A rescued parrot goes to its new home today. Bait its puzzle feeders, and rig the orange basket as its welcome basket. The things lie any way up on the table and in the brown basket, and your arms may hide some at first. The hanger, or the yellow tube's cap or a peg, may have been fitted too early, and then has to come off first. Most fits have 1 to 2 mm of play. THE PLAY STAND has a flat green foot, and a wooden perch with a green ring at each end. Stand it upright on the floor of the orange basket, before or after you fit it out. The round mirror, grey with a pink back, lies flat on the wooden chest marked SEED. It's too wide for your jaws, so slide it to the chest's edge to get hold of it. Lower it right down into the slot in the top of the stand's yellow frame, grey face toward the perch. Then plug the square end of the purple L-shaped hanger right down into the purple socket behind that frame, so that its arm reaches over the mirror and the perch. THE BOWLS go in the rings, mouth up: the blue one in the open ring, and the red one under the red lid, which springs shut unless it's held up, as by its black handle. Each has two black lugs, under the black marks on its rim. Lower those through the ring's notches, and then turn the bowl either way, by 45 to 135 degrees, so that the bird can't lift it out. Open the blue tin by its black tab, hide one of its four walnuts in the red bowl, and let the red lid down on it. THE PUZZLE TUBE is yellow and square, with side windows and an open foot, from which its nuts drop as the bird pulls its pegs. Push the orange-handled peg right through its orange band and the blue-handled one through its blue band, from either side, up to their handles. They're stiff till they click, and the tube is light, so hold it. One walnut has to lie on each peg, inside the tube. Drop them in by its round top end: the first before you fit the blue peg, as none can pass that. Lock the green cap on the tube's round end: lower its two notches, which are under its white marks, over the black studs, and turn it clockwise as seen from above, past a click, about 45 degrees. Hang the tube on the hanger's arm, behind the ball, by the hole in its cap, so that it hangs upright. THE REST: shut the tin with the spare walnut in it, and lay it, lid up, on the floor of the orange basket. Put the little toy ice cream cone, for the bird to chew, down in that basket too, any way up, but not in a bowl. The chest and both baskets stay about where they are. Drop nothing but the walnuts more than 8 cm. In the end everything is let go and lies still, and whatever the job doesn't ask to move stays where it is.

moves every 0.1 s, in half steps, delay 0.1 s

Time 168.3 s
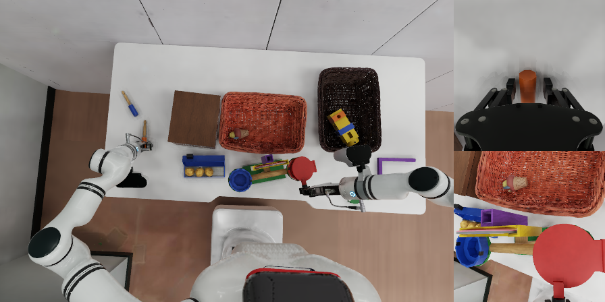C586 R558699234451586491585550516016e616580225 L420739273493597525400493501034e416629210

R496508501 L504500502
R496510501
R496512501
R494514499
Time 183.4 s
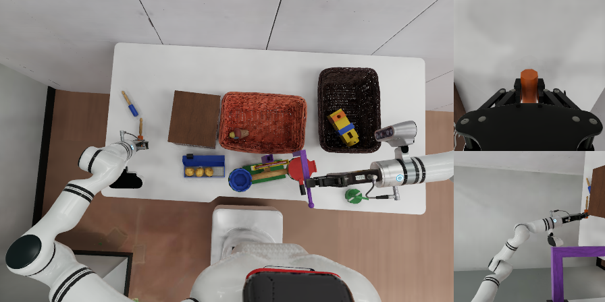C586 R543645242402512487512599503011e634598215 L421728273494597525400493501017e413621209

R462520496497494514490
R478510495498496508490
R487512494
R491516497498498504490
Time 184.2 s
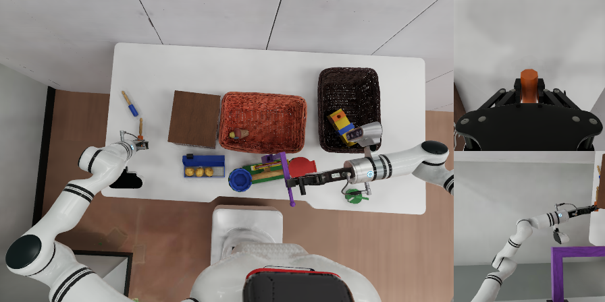C586 R535653241402502483502600500011e628613221 L421728273494597525400493501017e413621209

R491512497501498504490
R493510497
R496506498
hold
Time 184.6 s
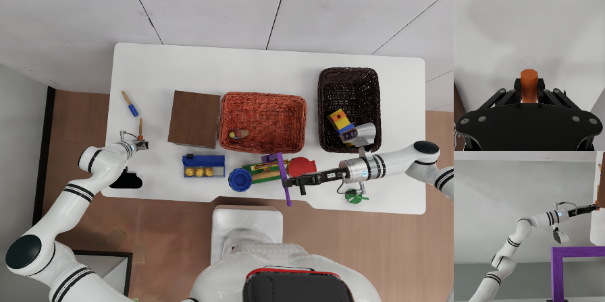C586 R533656241402500482500600500011e626617222 L421728273494597525400493501017e413621209

hold
hold
R500500500
R500504500
R500510500
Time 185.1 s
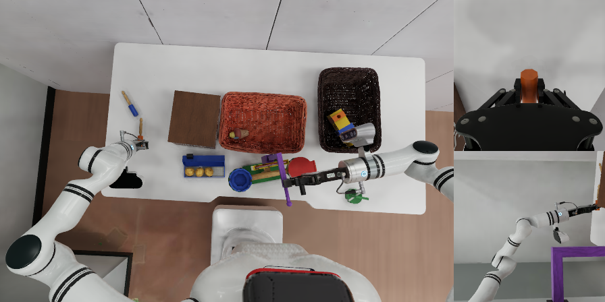C586 R533656241402500482500600500011e626617222 L421728273494597525400493501017e413621209

R498514501499502498490
R497514499
R500514500
R500516500
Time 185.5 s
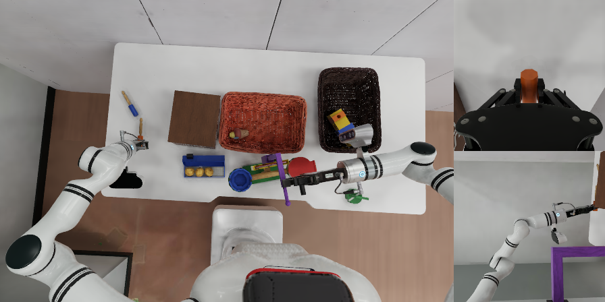C586 R533658241402501482501600500011e626619222 L421728273494597525400493501017e413621209

R500514500
R501516497
R501516497
R499520498
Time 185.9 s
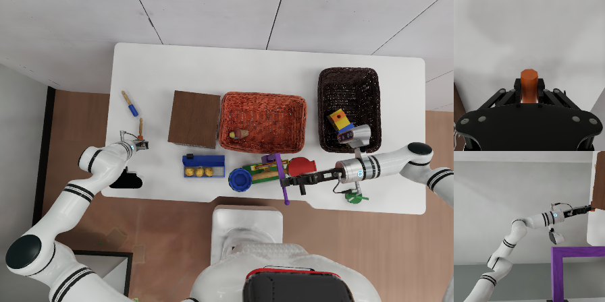C586 R533661241402500483500600500011e625621222 L421728273494597525400493501017e413621209

R500520500
R500520500
R499518498
R499514498
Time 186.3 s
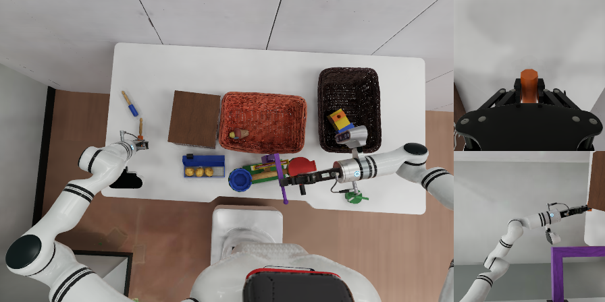C586 R533664241402501483501600500011e623624222 L421728273494597525400493501017e413621209

R500514500
R502516499
R499514498
R499508498
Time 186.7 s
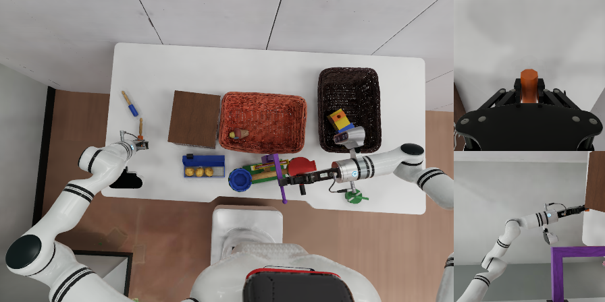C586 R533667241402501483501600500011e622626222 L421728273494597525400493501017e413621209

hold
hold
hold
R502502499500500500540
R502502499500500500540
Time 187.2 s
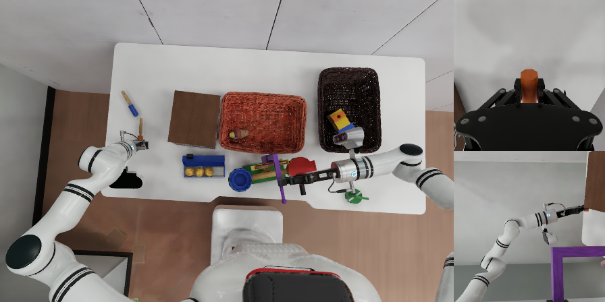C586 R533668241402501483501600500014e622627222 L421728273494597525400493501017e413621209

R500500500500500500540
R500500500500500500522
R500500500500500500508
hold
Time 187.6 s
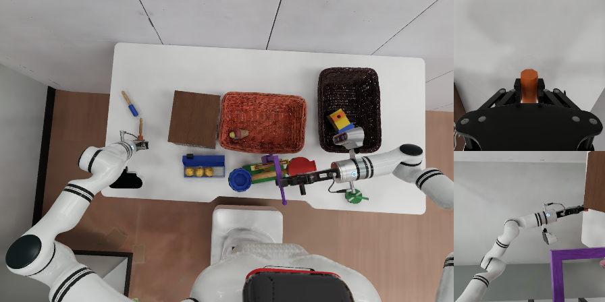C586 R533668241402501483501600500057e622627222 L421728273494597525400493501017e413621209

hold
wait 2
R512500497
R523500495
R545500492
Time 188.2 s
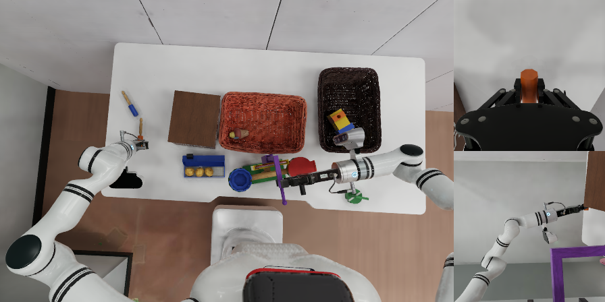C586 R534668240402500482500600500058e622627221 L421728273494597525400493501017e413621209

R562500488499502498500
R561506498490510495500
R553512508484516494500
R540516521478520493500
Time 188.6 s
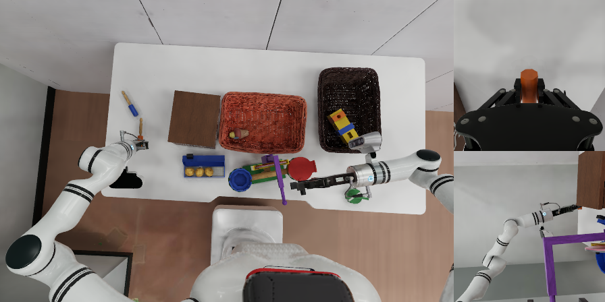C586 R544668239401501486502600495058e627626218 L421728273494597525400493501017e413621209

R534518530475524490500
R532518534475526490500
R533520536475526490500
R532522534473526489500
